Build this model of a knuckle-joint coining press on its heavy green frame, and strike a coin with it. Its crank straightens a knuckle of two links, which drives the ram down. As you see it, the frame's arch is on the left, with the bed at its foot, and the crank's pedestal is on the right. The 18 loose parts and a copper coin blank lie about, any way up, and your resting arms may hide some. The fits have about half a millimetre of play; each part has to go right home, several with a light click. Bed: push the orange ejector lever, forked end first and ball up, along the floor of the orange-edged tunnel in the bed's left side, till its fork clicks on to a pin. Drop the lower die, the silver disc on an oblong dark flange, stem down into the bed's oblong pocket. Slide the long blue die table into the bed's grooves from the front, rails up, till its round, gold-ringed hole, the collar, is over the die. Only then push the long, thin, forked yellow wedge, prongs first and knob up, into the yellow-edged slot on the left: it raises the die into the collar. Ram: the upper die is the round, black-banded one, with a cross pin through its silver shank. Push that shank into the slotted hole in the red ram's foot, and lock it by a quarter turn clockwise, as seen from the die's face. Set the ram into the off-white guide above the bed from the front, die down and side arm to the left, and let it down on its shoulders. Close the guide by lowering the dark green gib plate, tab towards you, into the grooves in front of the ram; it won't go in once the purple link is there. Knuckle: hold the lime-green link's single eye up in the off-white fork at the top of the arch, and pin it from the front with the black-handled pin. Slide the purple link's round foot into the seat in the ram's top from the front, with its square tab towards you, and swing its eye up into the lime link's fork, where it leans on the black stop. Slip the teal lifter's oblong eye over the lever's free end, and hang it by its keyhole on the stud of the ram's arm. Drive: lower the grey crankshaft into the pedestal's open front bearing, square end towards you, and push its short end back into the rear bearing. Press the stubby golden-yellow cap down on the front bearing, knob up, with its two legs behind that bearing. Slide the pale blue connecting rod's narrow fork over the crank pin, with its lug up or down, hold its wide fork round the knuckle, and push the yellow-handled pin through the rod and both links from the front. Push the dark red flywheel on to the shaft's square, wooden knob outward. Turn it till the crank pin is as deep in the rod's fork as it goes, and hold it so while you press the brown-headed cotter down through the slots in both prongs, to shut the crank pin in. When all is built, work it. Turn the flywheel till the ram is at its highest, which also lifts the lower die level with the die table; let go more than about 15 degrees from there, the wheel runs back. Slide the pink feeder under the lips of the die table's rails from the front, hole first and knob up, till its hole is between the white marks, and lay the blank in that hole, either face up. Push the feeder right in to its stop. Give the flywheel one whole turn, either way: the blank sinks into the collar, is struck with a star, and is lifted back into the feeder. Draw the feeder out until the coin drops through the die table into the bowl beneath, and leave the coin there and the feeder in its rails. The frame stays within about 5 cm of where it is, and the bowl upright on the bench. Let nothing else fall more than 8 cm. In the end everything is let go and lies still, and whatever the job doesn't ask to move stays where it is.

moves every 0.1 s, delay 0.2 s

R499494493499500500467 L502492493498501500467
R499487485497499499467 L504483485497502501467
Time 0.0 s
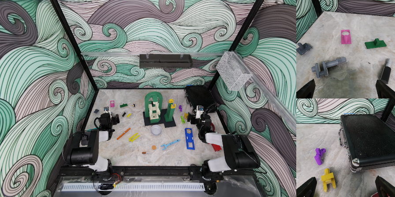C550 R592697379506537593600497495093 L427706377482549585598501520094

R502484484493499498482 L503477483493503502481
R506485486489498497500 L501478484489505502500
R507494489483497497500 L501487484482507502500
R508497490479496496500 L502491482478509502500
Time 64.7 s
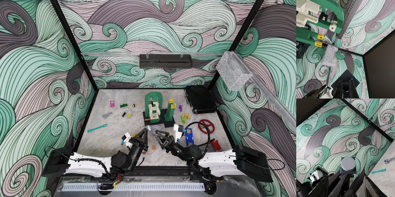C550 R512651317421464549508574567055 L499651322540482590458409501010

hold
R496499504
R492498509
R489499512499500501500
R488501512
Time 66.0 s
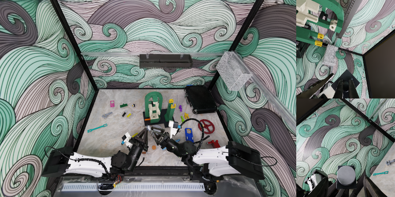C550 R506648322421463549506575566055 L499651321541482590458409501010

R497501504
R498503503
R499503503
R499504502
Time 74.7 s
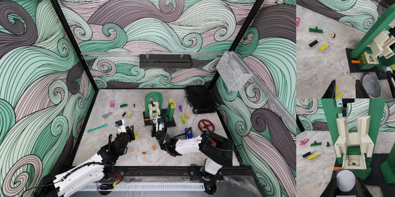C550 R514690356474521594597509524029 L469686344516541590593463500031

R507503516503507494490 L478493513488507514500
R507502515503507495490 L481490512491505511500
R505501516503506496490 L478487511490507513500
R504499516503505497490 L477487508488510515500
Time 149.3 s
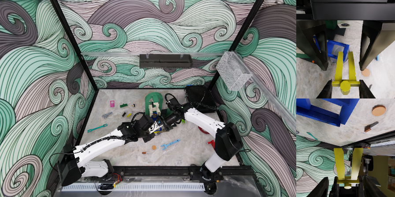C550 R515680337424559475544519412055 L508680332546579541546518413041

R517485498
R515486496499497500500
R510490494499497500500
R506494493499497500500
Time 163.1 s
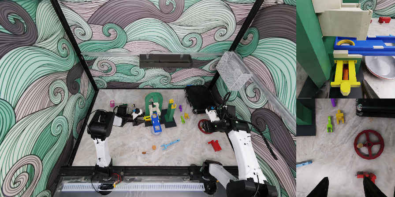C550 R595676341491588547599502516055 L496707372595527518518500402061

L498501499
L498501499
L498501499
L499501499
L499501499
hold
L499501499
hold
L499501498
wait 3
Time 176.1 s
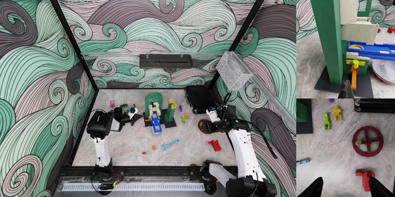C550 R598678341493590543599501514073 L488703376593517533534499406000

R519542491484497493500 L477491519489484507500
R524539491483495492500 L471489523488481508500
R520526494488495494500 L478493519490485507500
R520525490485495496500 L476493516489484508500
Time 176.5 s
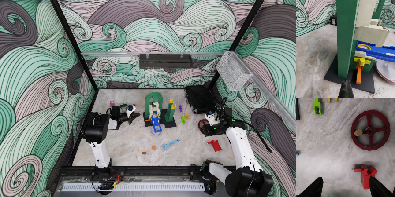C550 R602691337496596528599500515073 L483700379587525542545492411000

R521524488483496498500 L473495513486482509500
R525528486478498500500 L466491509484479510500
R526526485477499500500 L461485507485478511500
R529509490479499498500 L459487500484477511500
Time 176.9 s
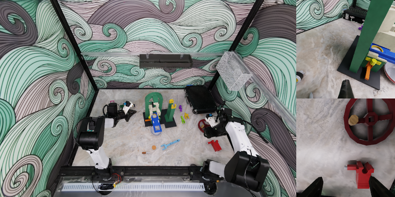C550 R609700335496599511599502517073 L475695382578536552559488420000

R531494493481498495500 L459491493482477512500
R525497494486498495500 L459494485480477512500
R517508490489497496500 L459493481480478511500
R507514485490497498500 L469497484484483508500
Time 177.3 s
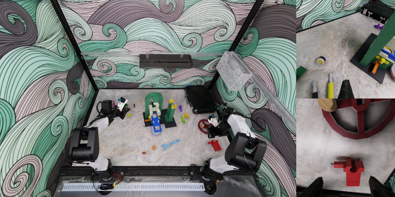C550 R618702336499600496599501515073 L463688380561550562575487436000

R503511487492498499500 L470498480485484508500
R501507490494498500500 L471498475484484509500
R501504492495499500500 L473495477486485508500
R500504492495499500500 L472490475488485509500
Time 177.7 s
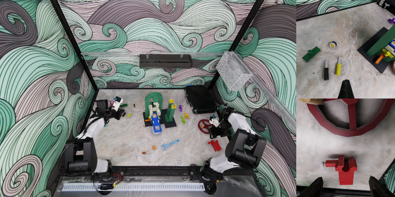C550 R620704334501600492599500516073 L454686373547563562585486450000

R500504492495499501500 L472491471487485509500
R500504492495499501500 L472493469487485509500
R499503492495499501500 L473492465487485509500
R498502493496499501500 L474493462487486509500
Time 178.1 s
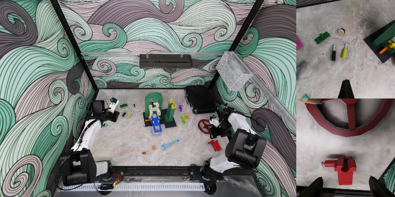C550 R620705334501600491599500516073 L447682365533572561592489462000

R498501494 L474493460487486509500
R498500496 L481496472489489506500
R499500498 L484497474490490505500
L486498476491491505500
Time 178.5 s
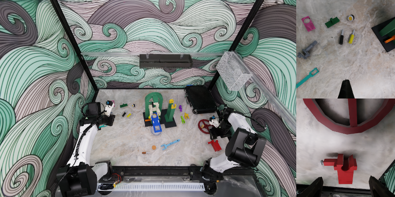C550 R620705333501599488599501517073 L440679354521580557596494473000

L485496475492491505500
L487493479494492505500
L489494486495494504500
L491496489495494503500
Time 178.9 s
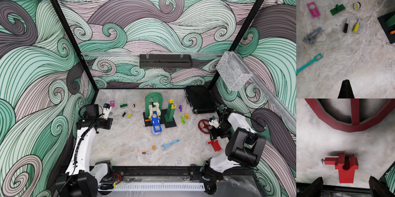C550 R620706332500599487599502517073 L437679346515584552598496479000

L492497490496495503500
L492496491497495503500
L492494491498495503500
L492495492498495503500
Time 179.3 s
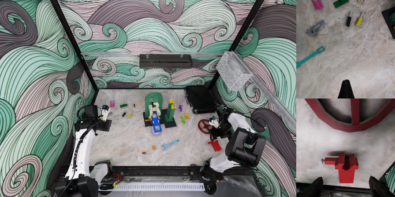C550 R620706332500599487599502517073 L436678342512587549598497482000

L493495493497495503500
L493495494498496503500
L494495497498496502500
L495495499499497502500
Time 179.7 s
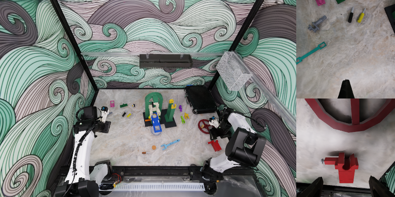C550 R620706332500599487599502517073 L435678339509588547599498484000

L496495501500497501500
L496495502500497501500
L496495502500497501500
L496495502500497501500
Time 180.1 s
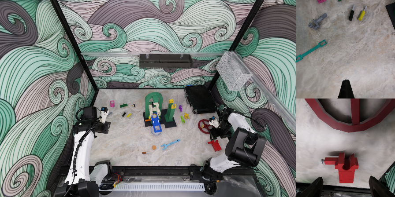C550 R620706332500599487599502517073 L435678339509588546599499484000

L496496502
L497499502
L498501501
hold
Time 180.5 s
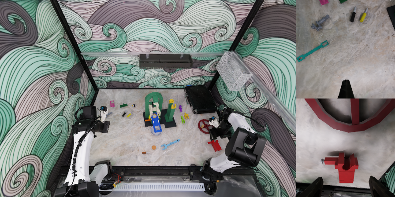C550 R620706332501599487599502517073 L434676339507588547599500486000

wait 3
R500506499
R500512499
R500516498
R500519497
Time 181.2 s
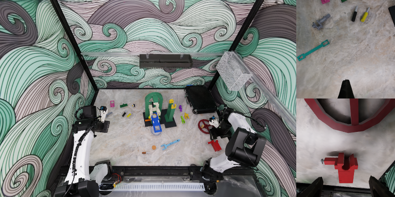C550 R620706333501599488599501517073 L434677339506588547599500487000

R500517496
R500515498
R499515497
R499513497
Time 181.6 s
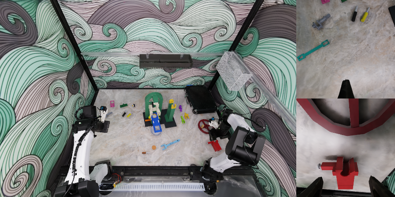C550 R620710332501599488599501517073 L434677339506588547599500487000

R498512497
R499511497
R498511496
R498511496
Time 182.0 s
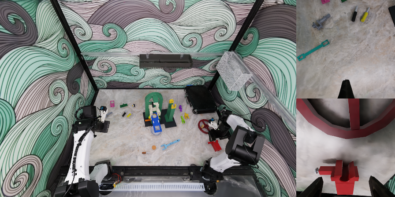C550 R621712333501599488599501517073 L434677339506588547599500487000

R498509496
R498507496
R498506496
R498506496
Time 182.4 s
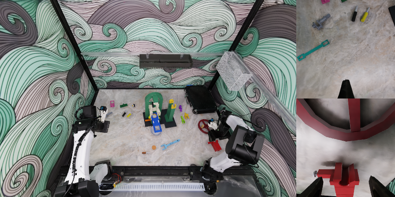C550 R621713333501599488599501517073 L434677339506588547599500487000

R498505495
R498504496
R499502498
hold
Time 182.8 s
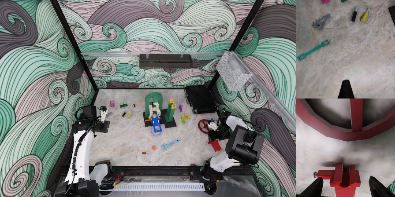C550 R620714332500599487599502517073 L434677339506588547599500487000

hold
hold
hold
R499500499500500500460
R500500499500500500460
